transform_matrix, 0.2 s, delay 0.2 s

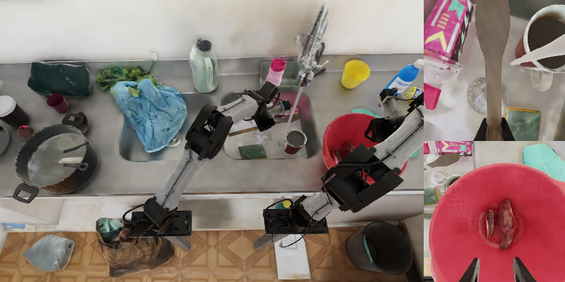R 215 -445 363, 36 0 -93, -2 -100 -1, 37. L 398 -187 127, 12 -43 -89, -96 -29 1, 14. Camera -152 44 1037, 47 1 -89, -2 -100 -2
right matrix: 0.933 -0.024 0.359 0.215 -0.026 -1.000 0.002 -0.445 0.359 -0.011 -0.933 0.363; gripper: 0.037
left matrix: 0.258 -0.958 0.122 0.398 -0.855 -0.285 -0.433 -0.187 0.450 0.007 -0.893 0.127; gripper: 0.014

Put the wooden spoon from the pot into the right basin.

right matrix: 0.933 -0.023 0.359 0.215 -0.024 -1.000 0.001 -0.445 0.359 -0.009 -0.933 0.363
left matrix: 0.103 -0.994 0.041 0.421 -0.876 -0.110 -0.469 -0.187 0.471 0.013 -0.882 0.063; gripper: 0.000
